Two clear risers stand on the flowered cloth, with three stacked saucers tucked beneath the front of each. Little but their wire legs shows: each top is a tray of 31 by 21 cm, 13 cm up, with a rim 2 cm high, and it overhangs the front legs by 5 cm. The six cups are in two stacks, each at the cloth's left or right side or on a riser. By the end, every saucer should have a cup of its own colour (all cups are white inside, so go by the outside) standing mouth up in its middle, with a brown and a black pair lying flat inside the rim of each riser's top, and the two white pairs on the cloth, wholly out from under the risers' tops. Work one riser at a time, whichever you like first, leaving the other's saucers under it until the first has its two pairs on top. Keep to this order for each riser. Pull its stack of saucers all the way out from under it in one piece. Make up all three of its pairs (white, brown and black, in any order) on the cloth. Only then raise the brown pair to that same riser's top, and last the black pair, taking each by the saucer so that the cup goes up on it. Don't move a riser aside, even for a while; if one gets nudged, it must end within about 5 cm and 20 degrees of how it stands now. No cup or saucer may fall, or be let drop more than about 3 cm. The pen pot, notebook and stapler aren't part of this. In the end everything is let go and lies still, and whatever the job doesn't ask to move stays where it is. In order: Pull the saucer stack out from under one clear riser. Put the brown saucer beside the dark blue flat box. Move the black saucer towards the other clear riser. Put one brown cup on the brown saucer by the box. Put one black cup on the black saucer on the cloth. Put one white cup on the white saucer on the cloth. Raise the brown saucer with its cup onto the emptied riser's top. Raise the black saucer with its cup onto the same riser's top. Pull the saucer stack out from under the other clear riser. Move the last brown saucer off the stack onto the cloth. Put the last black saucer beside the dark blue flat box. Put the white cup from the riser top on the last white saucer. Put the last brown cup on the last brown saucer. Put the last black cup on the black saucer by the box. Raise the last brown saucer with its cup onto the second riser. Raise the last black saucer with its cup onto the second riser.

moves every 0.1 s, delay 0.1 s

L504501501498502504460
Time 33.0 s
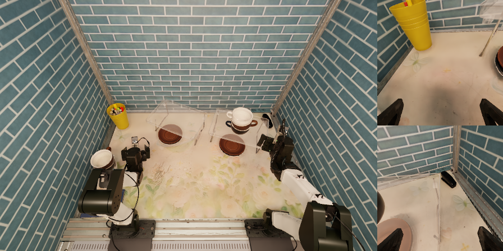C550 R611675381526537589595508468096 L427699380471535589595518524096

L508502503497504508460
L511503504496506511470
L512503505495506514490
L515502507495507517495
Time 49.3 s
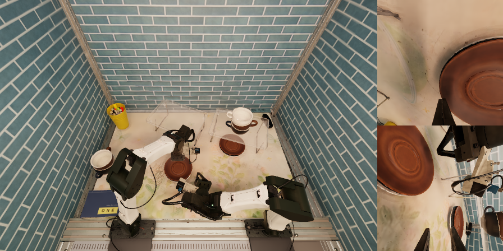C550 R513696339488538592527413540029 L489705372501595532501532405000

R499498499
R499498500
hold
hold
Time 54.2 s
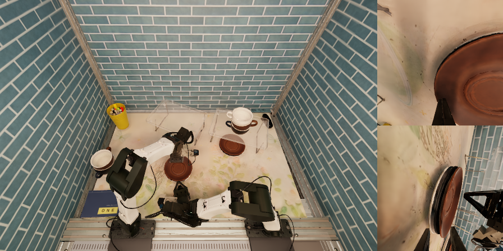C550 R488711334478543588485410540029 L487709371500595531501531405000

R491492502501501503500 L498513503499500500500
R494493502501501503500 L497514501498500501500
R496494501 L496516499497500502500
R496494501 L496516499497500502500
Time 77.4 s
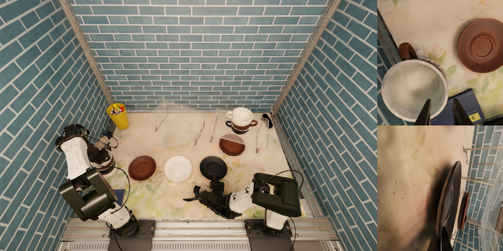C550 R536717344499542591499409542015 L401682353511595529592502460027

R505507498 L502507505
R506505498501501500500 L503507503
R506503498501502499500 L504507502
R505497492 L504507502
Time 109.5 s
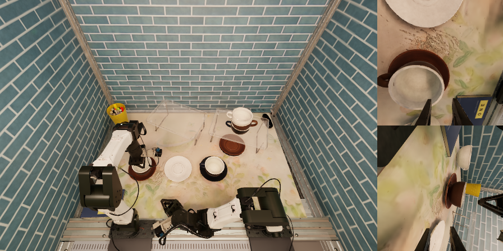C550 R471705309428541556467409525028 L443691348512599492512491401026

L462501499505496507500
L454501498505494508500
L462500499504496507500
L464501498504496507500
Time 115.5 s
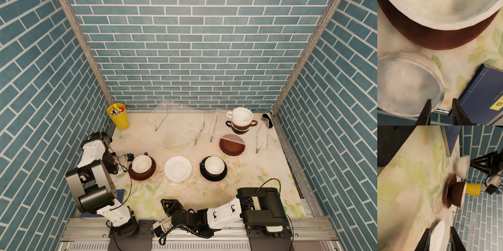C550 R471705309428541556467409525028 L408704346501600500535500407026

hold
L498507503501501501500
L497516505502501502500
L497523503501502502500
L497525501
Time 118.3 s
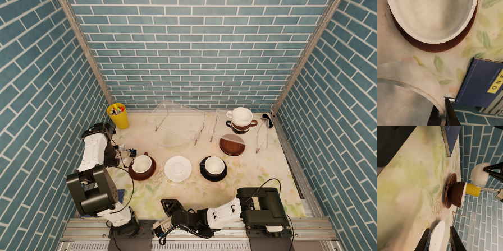C550 R471705309428541556467409525028 L417687348498600501516501401007

L542469495503509499493
L541475498504508499493
L541478501506508499493
L541479504507508499493
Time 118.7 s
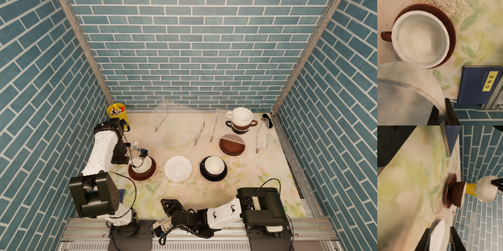C550 R471705309428541556467409525028 L431684348499600499501499400007

L542485504507509498493
L542490504507508497493
L544494504507509497493
L531494504506505497493
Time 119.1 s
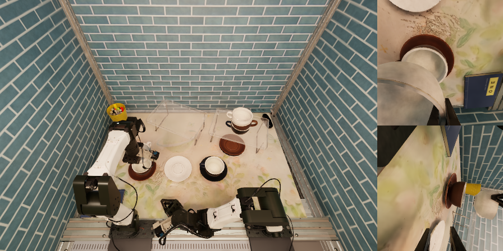C550 R471705309428541556467409525028 L443683348498600499488499401007

L532498505506505496493
L535501506506506496493
L541504506506508496493
L545509506505511496493
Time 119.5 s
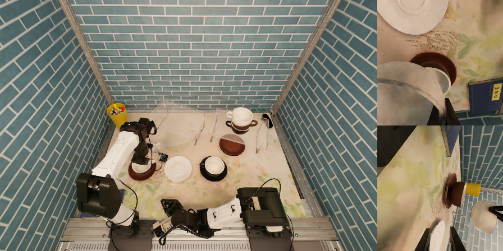C550 R471705309428541556467409525028 L453684348499600501478501402007

L544514507505510496493
L541516507504509496493
L541518507504509495493
L541519507504509495493
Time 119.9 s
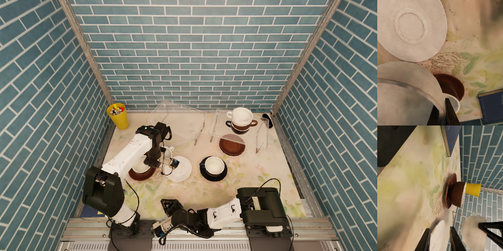C550 R471705309428541556467409525028 L466690348499600501464501407007

L539518506504508495493
L538518504504508495493
L535516503503507495493
L529511504503505495493
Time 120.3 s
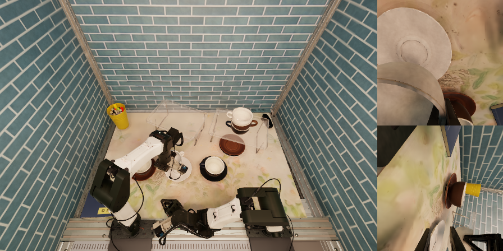C550 R471705309428541556467409525028 L476698347499600501453501412007

L520511505503502496493
L512511505503500496493
L508511504502499496493
L507506504502499496493
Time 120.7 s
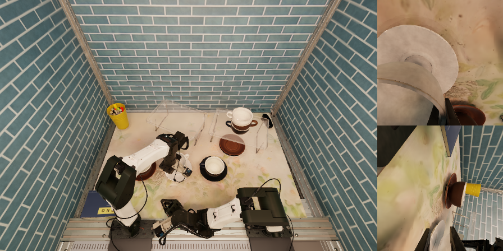C550 R471705309428541556467409525028 L481704347499600502450501414007

L507504504502499496493
L507503504502499496493
L507502503502499496493
L505503501501499497493
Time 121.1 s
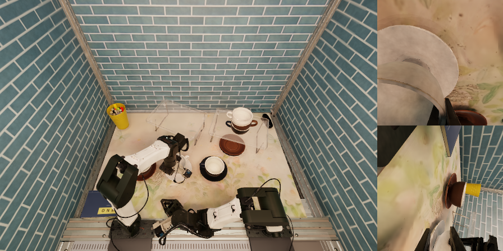C550 R471705309428541556467409525028 L481706347499600501450501414007

L504503499500499497493
L504503498499499497493
L504502498
L505500500500499497493
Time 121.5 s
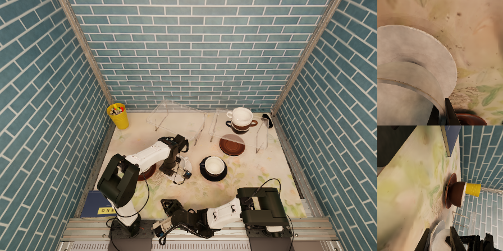C550 R471705309428541556467409525028 L480709346498600500450499414007

L506498501501499497493
L506497502501499496493
L506496502501499496493
L506496501501499496493
L505496501501499497493
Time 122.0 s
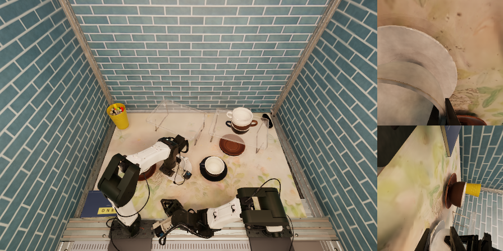C550 R471705309428541556467409525028 L480709346499600500450499414007

L504496501501499497493
L503497501
L502497501
L501497501
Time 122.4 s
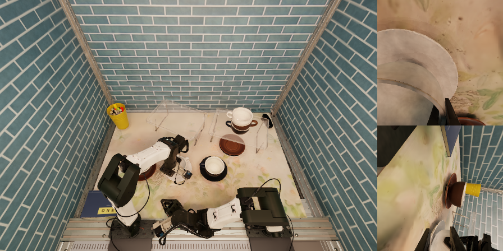C550 R471705309428541556467409525028 L481709346500600499450500413007

L500497501
L500497501
L500497501
L500497500
L500498500
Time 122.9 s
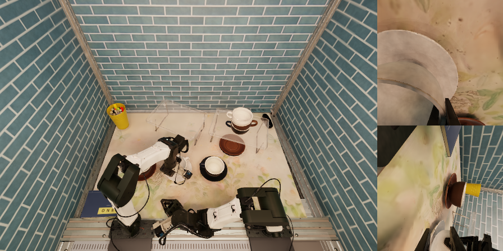C550 R471705309428541556467409525028 L481709346501600500450500413007

hold
hold
hold
hold
L500501500500500501519
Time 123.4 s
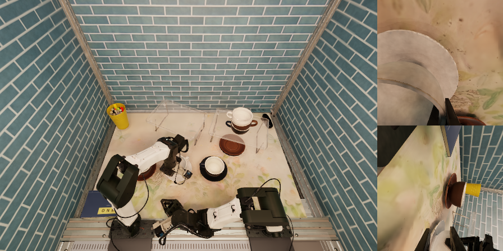C550 R471705309428541556467409525028 L481708346501600500450501413007

L500501500500500501519
L500501500500500501516
L499501499
L499502499
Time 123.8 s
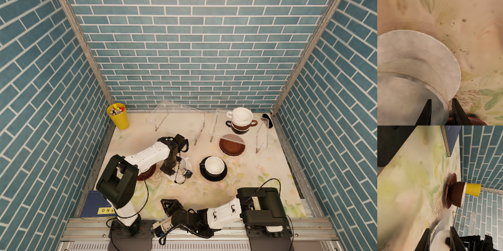C550 R471705309428541556467409525028 L482708347502600502451503413025

L499502499
R500501499499499499500 L497487497
R500502498 L496472496
R500502497 L496471496
R497505512497499498500 L496470496
R494507528494500497500 L495474494498500501500
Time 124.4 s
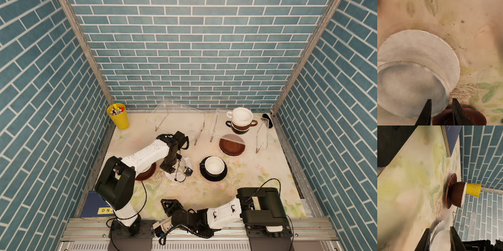C550 R471705309428541556467409525028 L482701347503600503450504413025

R494507530494500497500 L494480494497500501500
R492507529495501498500 L486486493496495501500
R493511521496501497500 L476491491495491501500
R492514520496501496500 L470493491495487500500
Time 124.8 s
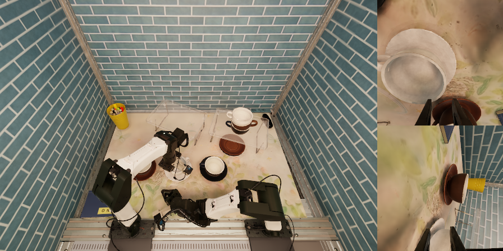C550 R470706321431544557468410530028 L480695347502600502453503412025

R492512523497502497500 L467495490494485499500
R487511531499507498500 L462496488494484500500
R480512533501510499500 L458496488493483500500
R479511527501509499500 L464497489494485500500
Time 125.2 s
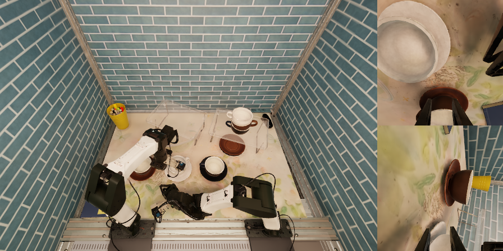C550 R466708328433546559468411533028 L470693347503600501466502406025

R476513522504510500500 L463497489494484500500
R473515519506511500500 L462497487494484500500
R474514515506510501500 L467498488495486500500
R482514515504507500500 L464498487496485500500
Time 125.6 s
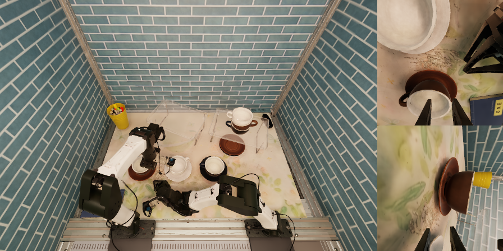C550 R457711335438543566472410532028 L458691346502600500484501401025

R488510514502504500500 L463498487496485500500
R489505512 L467499487496487500500
R492504508 L464499488496486501500
R498505506 L463499487496486501500
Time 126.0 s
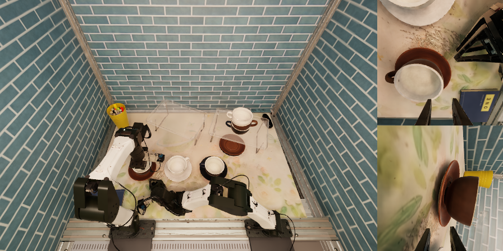C550 R452713337440540569474409531028 L446689345502600501501501400025

R501506505 L467500487496489501500
R501506504 L463500489498487501500
R501506504 L462499491499486501500
R501506504 L469500492499488501500
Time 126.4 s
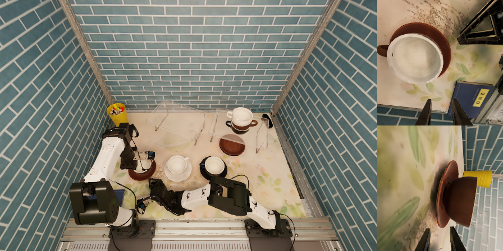C550 R451713338440540569474408531028 L435687344502600501518501402025

R501506504 L468501493499487501500
R500503503 L470502495499489501500
L469503496500488501500
L477503498500492501500
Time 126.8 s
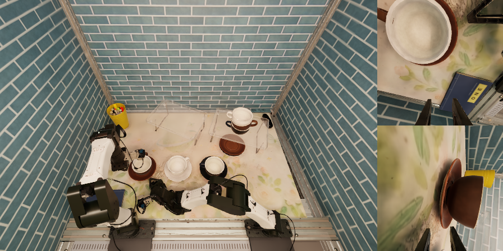C550 R452715339441541569473409531028 L425687342501600502534501406025

L481503499500494501500
L483503500499495500500
L482503499499494500500
L483503499499495500500
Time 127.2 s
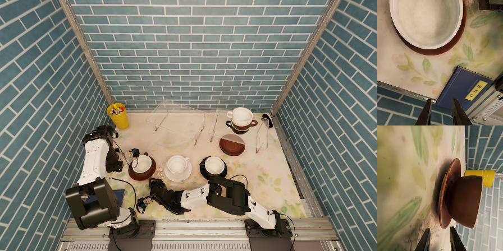C550 R452715339441541570473409531028 L419687341500600502542502409025

L486503500499496500500
L487502501500497500500
L487503502500497500500
L487502502500497500500
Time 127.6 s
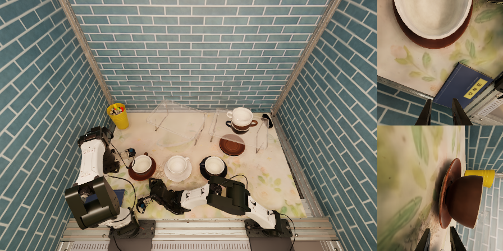C550 R452715339441541570473409531028 L415688340500600502548502412025

L488502502
L491502503
L494503503
L496503503
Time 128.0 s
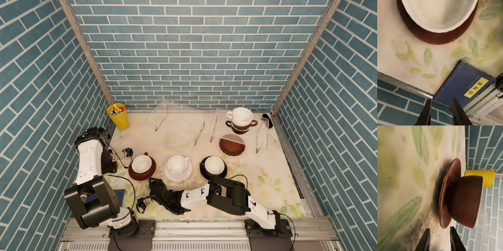C550 R452715339441541570473409531028 L413688340500600503550502414025

L496502503
L496502502
L496502502
L497502502
L498501501
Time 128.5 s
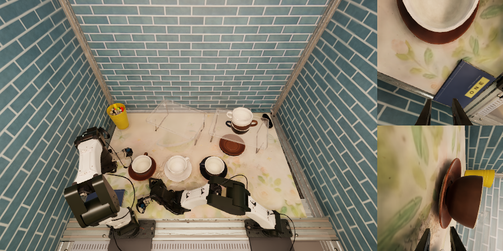C550 R452715339441541570473409531028 L412688340500600502550502413025

hold
hold
hold
hold
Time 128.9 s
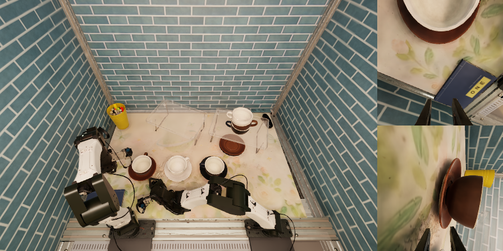C550 R452715339441541570473409531028 L412688341500600502549502413025

hold
R496503504499500500500
R492505509499499499500
R489507513
R490509515
R491511514
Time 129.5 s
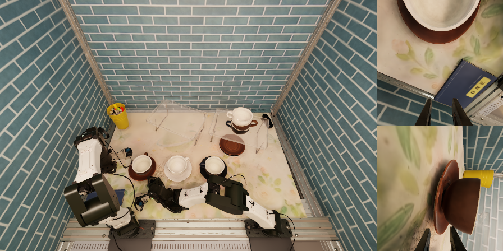C550 R449714342441540570474408531028 L412688341500600502549502413025

R490511511
R489510510499498499495
R490509509499498499495
R492498507499499501488
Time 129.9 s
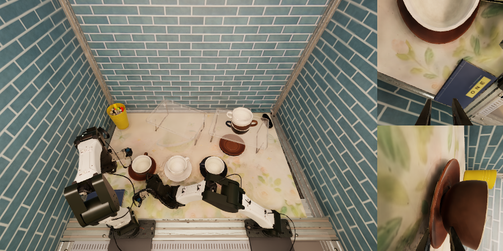C550 R445717346441541570474409531024 L412688341500600502549502413025

R493486505500499504491
R493477504501499506490
R491469505502500508494
R491468505502500508495
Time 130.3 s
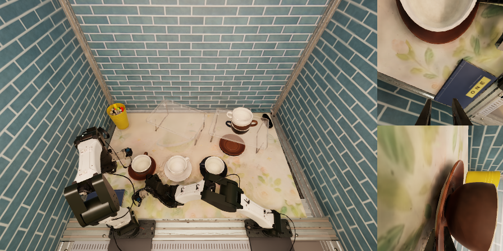C550 R445718346442542569472409532011 L412688341500600502549502413025

R491467505502500509500
R492467505502500509493
R492468505502500509495
R493468505502500508500
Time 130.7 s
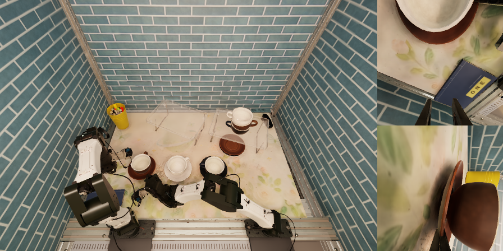C550 R445717346442542570473409532004 L412688341500600502549502413025

R494472504501500507500
R494471504501500507500
R494464505505501512498
R494458507508503517498
R492446504511504522498
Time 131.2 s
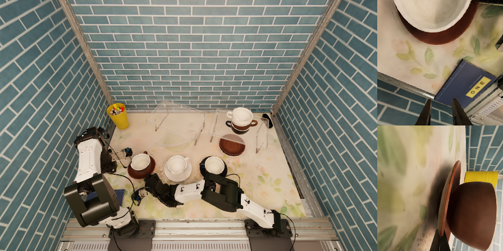C550 R445716347441541570473409531003 L412688341500600502549502413025

R490434502514504527498
R490431502515504527498
R493432503515504527498
R495431502511504523498
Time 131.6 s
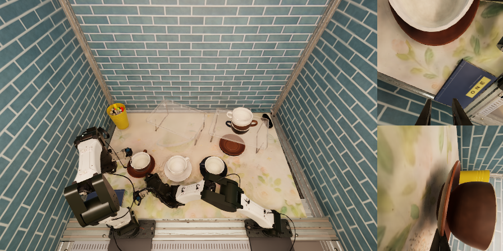C550 R444712348438532572480405525003 L412688341500600502549502413025

R496430502508503519498
R496427502507503518498
R495427502507503518498
R495425503506503518498
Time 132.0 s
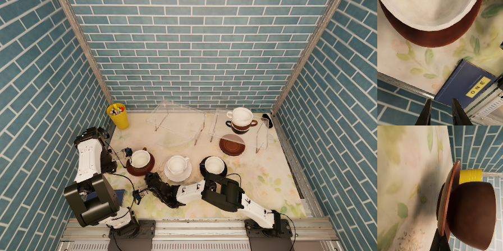C550 R444708348438529573482404523003 L412688341500600502549502413026

R499444505505505513498
R502459506503506509498
R504469506503507507498
R501467505503507508498
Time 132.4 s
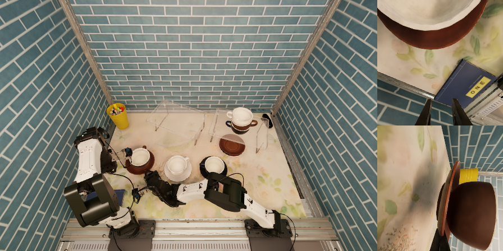C550 R446707348440532573479405524003 L412688341500600502549502413026

R500465505503507510498
R499465506503507511498
R498464507503507512498
R497464507504507512498
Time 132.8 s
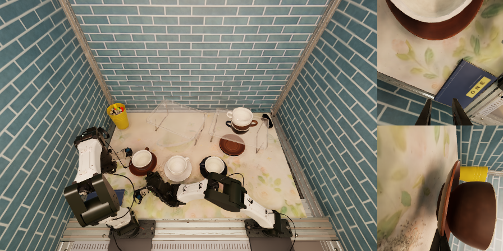C550 R448711348443536574474407525003 L412688341500600502549502413026

R496464507504507512498
R495464508504507512498
R495465508504508512498
R494464508504507513498
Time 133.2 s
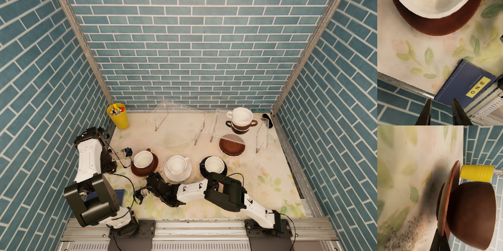C550 R449713348446539574470408527003 L412688341500600502549502413026

R493463508505507514498
R493463507505506514498
R492462507505506514498
R492462507505506515498
